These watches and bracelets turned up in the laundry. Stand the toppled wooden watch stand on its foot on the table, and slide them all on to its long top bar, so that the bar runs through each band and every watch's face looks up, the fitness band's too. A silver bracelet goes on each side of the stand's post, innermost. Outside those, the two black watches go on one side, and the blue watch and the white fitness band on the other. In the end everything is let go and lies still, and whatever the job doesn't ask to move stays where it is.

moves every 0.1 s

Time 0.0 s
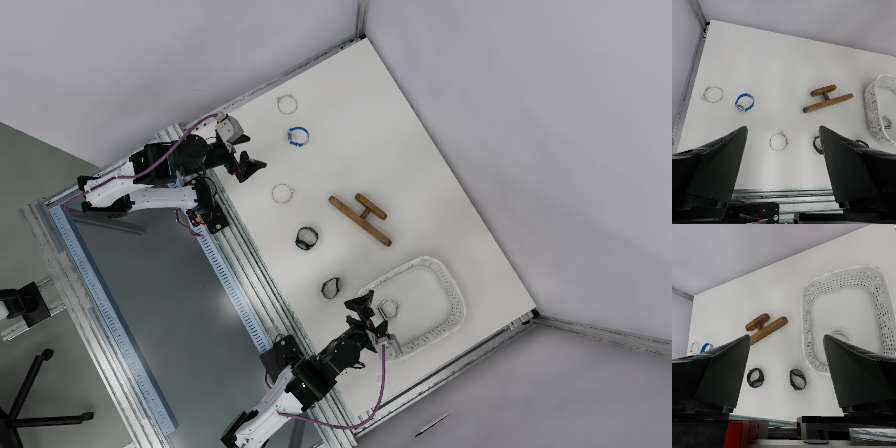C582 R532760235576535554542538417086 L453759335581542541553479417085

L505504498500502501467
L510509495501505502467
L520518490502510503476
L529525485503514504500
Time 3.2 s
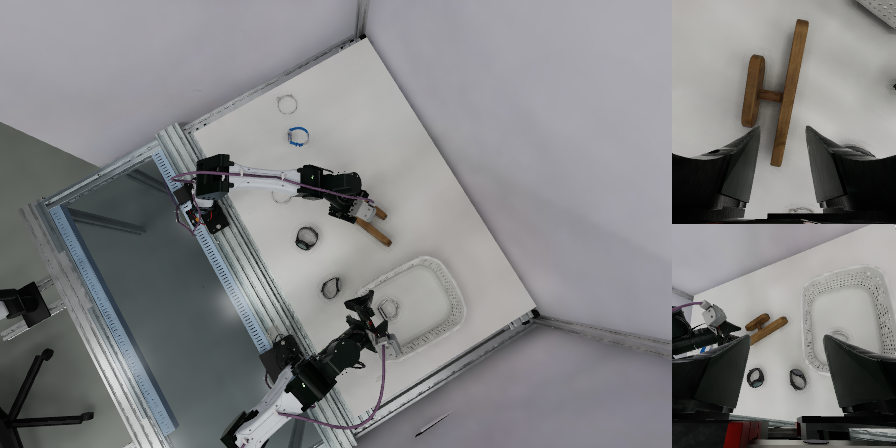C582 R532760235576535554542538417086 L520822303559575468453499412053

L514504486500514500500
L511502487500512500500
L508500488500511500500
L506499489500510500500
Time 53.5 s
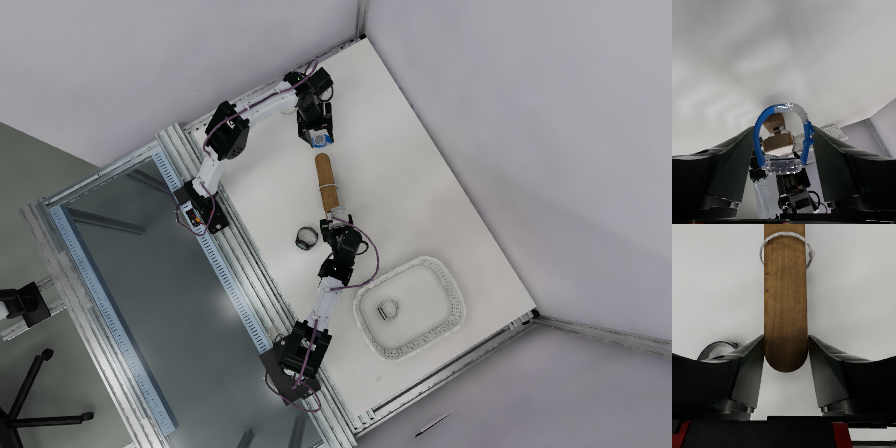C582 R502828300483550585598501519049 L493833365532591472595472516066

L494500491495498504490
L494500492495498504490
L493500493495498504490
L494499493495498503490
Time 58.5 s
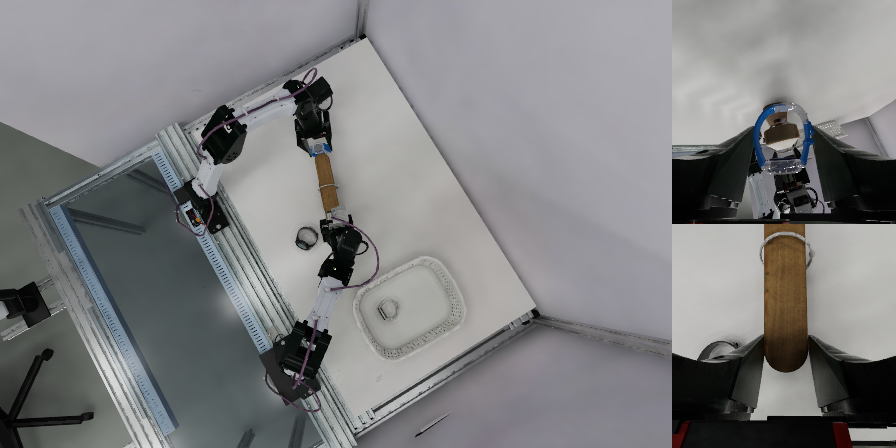C582 R501828300483551585598501519049 L492833357530590469595476520066

L502505486499500505490
L501505485499500506490
L499505486499499507490
L499505486499499507490
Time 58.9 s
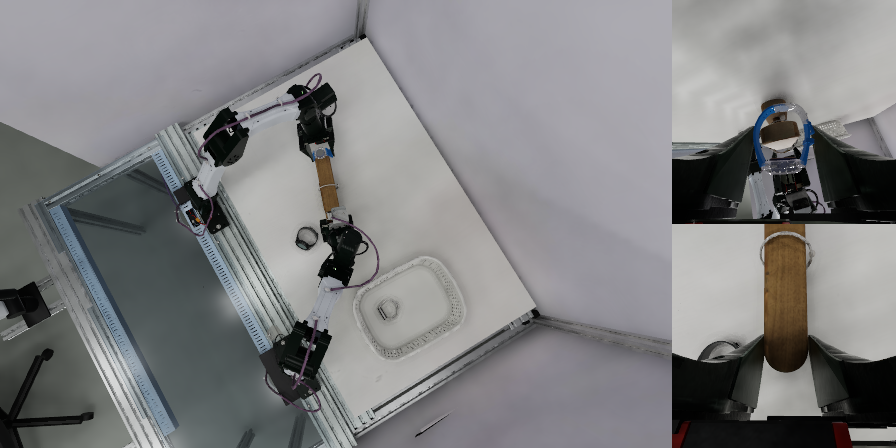C582 R502828300483551585598502519049 L493833352527591468596478520066

L499504485499499507490
L500504484499499507490
L500504485499499507490
L499504487500499507490
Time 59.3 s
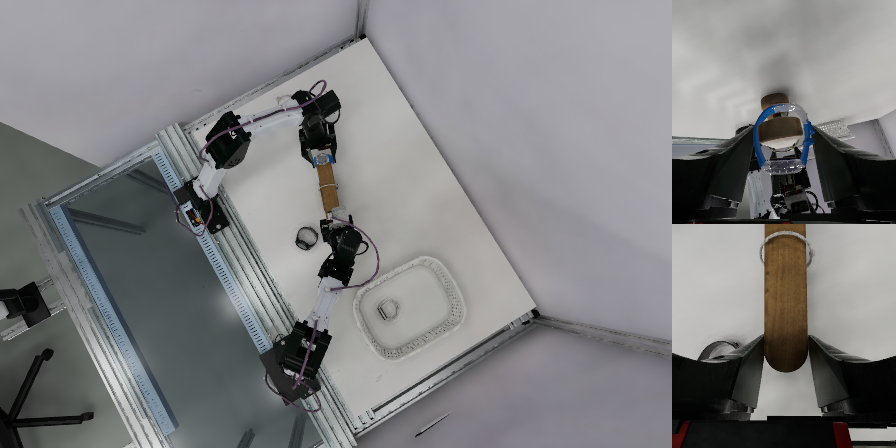C582 R502828300483551585598502518049 L494833347524591466596482519066

L499504487500498507490
L499504488500498507490
L499504487500498507490
L499504487500499507490
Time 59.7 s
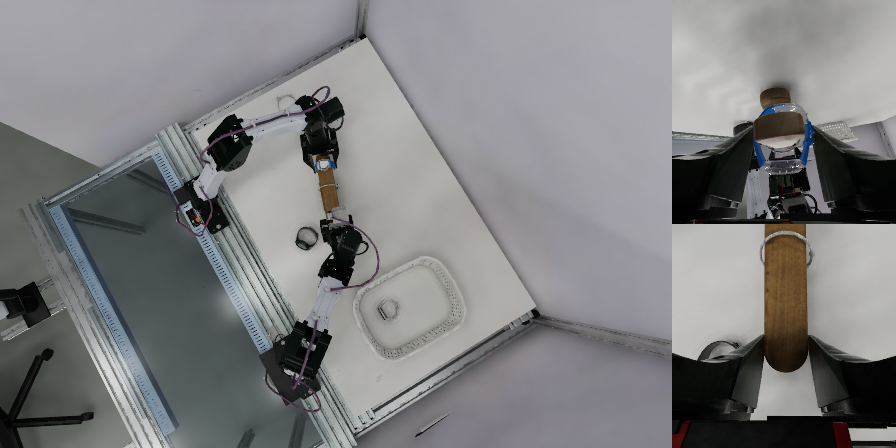C582 R502828300483551585598502518049 L495833342520592465597486520066

L499503487501499507490
L499503488501499507490
L498503492501499506490
L498503495501499505490
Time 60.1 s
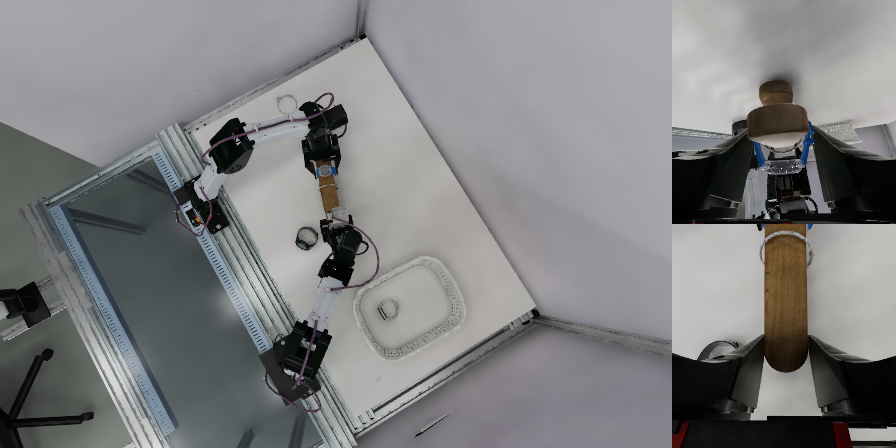C582 R502828300483551584598501519049 L496833338517592465598489519066

L498503496501498505490
L499503495501499505490
L499503496501499505490
L499502495501499504490
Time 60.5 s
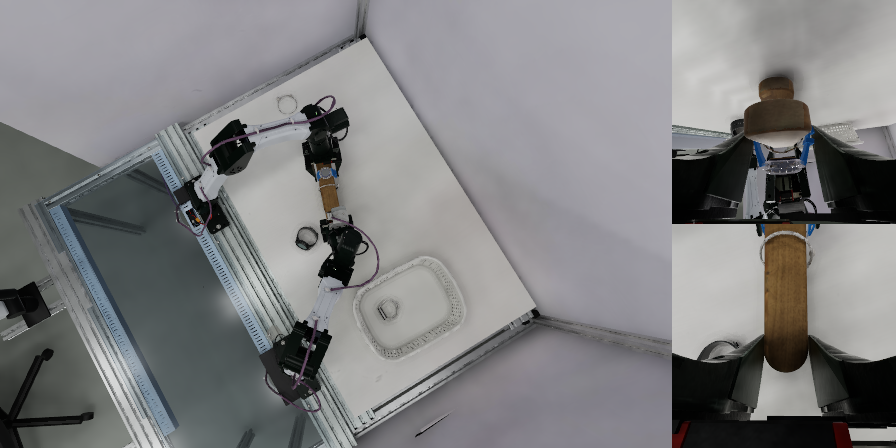C582 R502828300483551584598501519049 L496833336516592464598491520066

L498502496501499504490
L498502499501499504490
L498502500501499503490
L498502501501499503490
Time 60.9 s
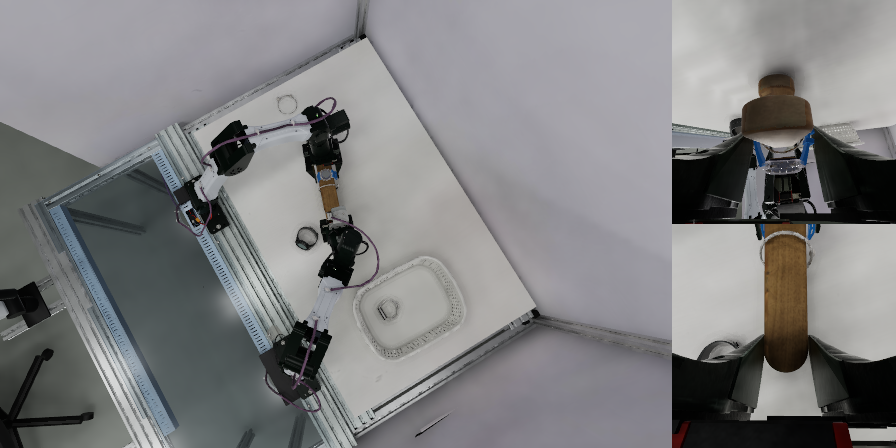C582 R502828300483551584598501519049 L496833335515592464598492520066

L498502502501499503490
L498502502501499503490
L498502502501500503490
L498502502501500503490
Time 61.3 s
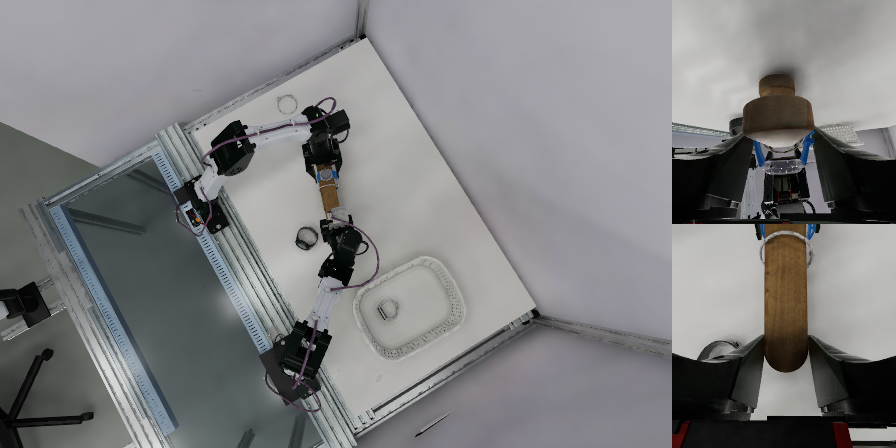C582 R502828300483551584598501519049 L496833335515592464598493521066

L498502502
L498503502
L499504501
L499503501
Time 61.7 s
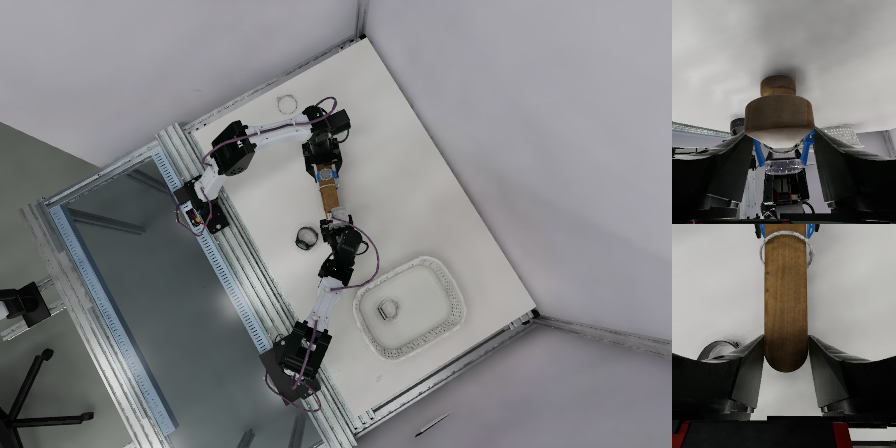C582 R502828300483551584598501519049 L496833335513593465598494521066

L499502500
hold
hold
hold
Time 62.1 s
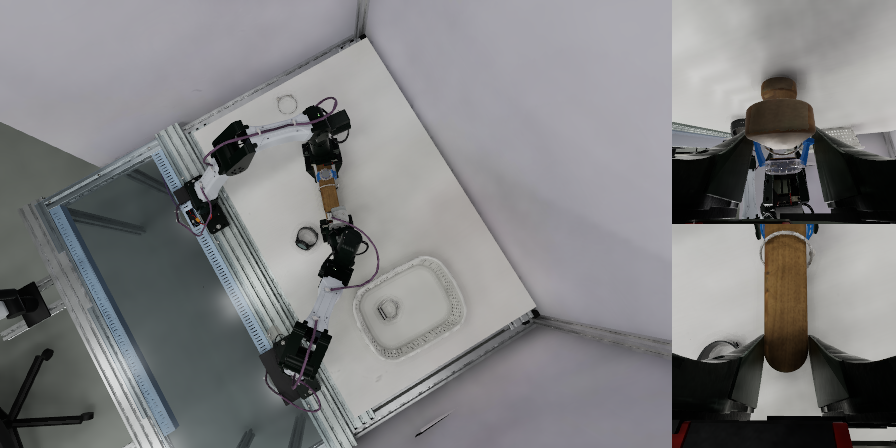C582 R502828300483551584598501519049 L496834335513593465598495521066

R500500501500500500537 L500500500500500499520
R500500501500500500537 L500500500500500499520
R501499501500500500531 L500500500500500500518
R502498502
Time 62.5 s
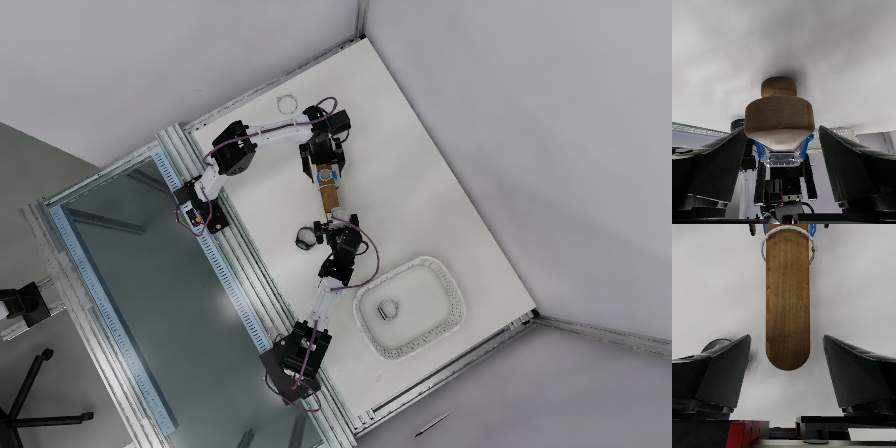C582 R501829300482552584598503519085 L496834335513593465598495521084

R502497503
R502497503
R502497503
R502491503 L500494500
R502485503 L499489500
R502471503 L499475500
R502457504 L498462500
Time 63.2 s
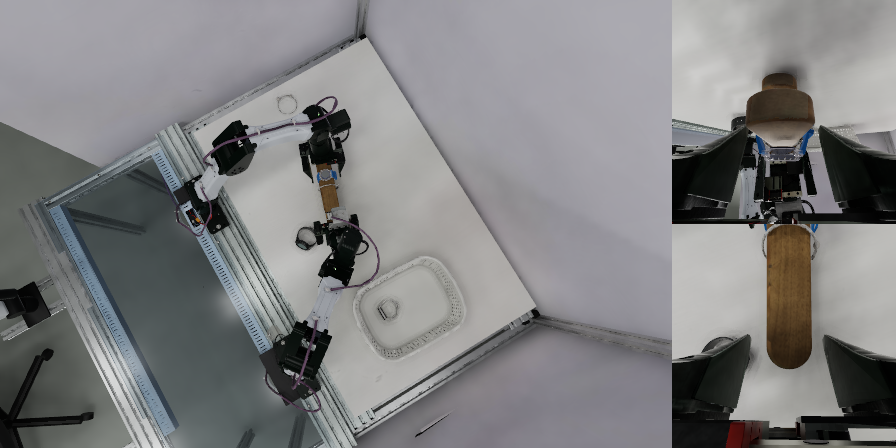C582 R501828299482553583598504519085 L496831335512593465598495521084

R503449504503501499500 L498455499
R503446502504501498500 L495454498
R506457490501506499500 L492462500502501499500
R509471479497510500500 L490469502504501499500
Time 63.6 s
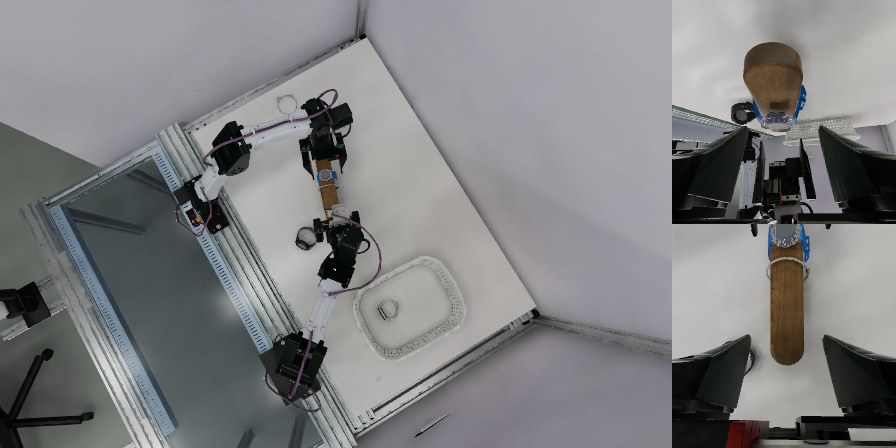C582 R501817300483552584598502519085 L496823336512593465598495521084

R515479466493516501500 L488473509510503498500
R522483458491521502500 L487474516515504496500
R521490460491520502500 L490476517515504495500
R522495457489522503500 L489477521518506494500
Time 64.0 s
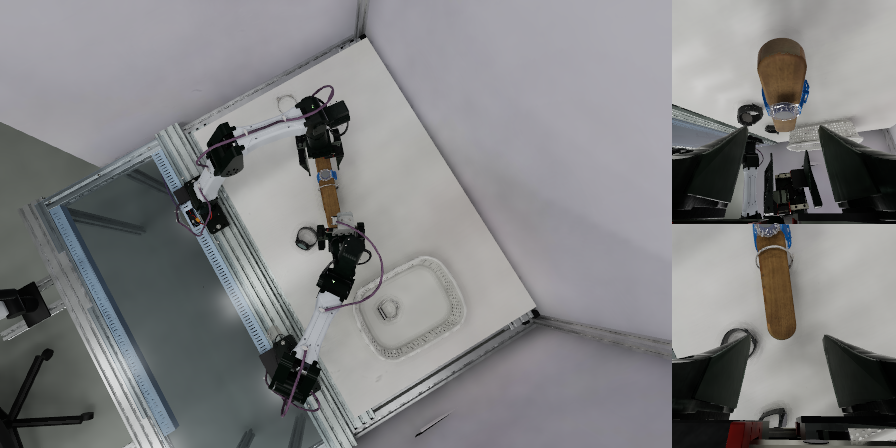C582 R506811291494556583600503505085 L494818338512596474598493518084

R521498455488523503500 L487480524520507495500
R518500459489520503500 L488485522518506496500
R520497455489521503500 L487488525519506496500
R521495453489522503500 L486490528521506496500
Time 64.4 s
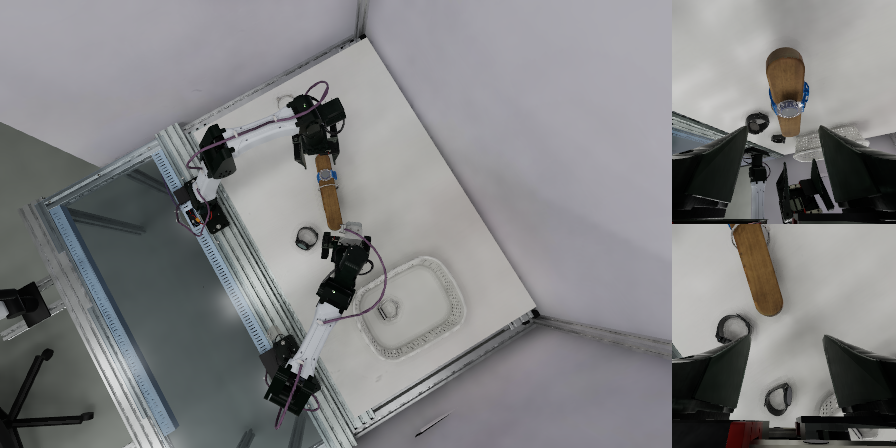C582 R510809281506563577599506488085 L491814343512598487599489512084

R518498458490520503500 L489492527519505496500
R519497455489521502500 L489492531522505495500
R519497453488522503500 L490492535524504495500
R517498458489520502500 L491494532522504496500
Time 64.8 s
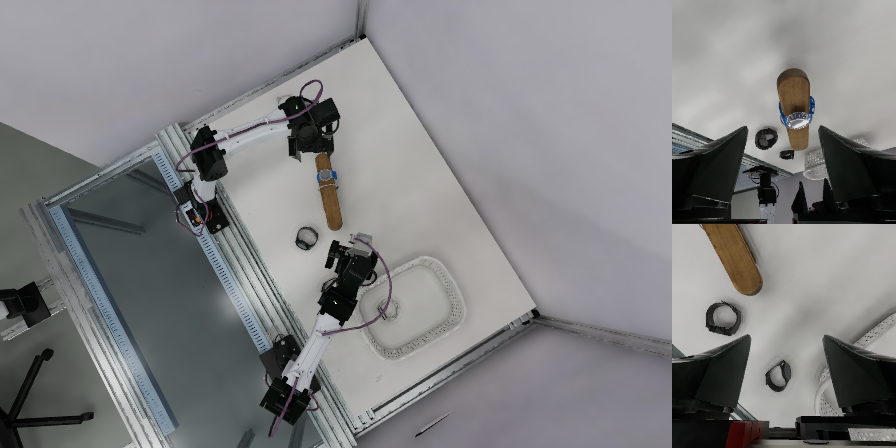C582 R515809271516570569596506471085 L487814348513599502599487506084

R519495455489521502500 L491493535523503496500
R520491455490522501500 L491495538525503496500
R518489461492520501500 L491496534522503497500
R520485459492521500500 L491495537525502497500
